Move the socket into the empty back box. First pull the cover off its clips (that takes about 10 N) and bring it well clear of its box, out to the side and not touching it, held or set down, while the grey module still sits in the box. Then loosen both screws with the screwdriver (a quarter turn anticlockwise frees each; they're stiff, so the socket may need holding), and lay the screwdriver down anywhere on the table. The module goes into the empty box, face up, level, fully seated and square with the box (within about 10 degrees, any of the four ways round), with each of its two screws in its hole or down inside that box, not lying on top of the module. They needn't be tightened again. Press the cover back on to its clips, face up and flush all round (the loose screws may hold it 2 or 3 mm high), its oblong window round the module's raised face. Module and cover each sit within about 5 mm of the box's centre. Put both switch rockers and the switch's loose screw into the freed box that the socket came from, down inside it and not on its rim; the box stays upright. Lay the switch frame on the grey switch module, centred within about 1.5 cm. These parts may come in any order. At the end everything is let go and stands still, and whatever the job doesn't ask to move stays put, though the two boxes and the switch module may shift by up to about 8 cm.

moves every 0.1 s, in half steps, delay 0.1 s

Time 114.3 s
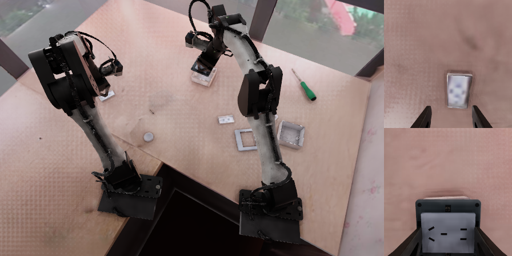C563 R512664406465591523544495589063 L409678381497600504560505421050

R504554497490502497490 L514534496489500495500
R503556496488502498490 L514532496490500497500
R503558496488502498490 L514528496492500497500
R504556497490502497490 L512522498494500497500
R504548497490502497490 L512518498494500499500
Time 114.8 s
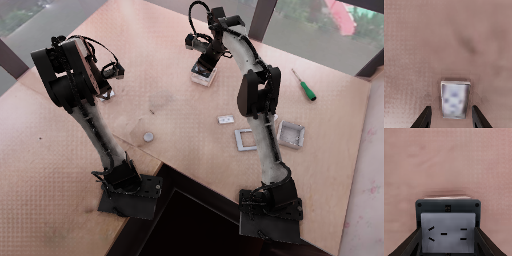C563 R512667405465591521544496589063 L410681380499600501560501420050

R504542497492500499490 L512516500
R504542497492500499490 L512514500
R503542496490502499490 L512514500
R503542496490502499490 L510514501
R503540496492500499490 L508512499
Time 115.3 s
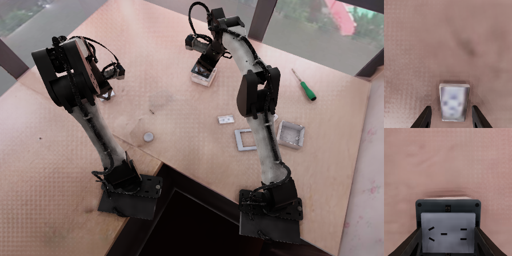C563 R512669406465592521545497589063 L411683380499600499560500420050

R503526496494500499490 L504504499
R504506497
R502504498
R502504498
R502504498
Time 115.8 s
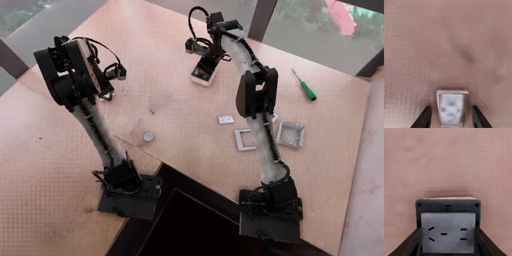C563 R512671405466592519545498589063 L411683380499600499561500420050

R502504498
R502504498
R502504498
R502504498
R502504498
R502504498
R502504498
R502504498 L500500498500500500470
R502504498 L500500498500500500470
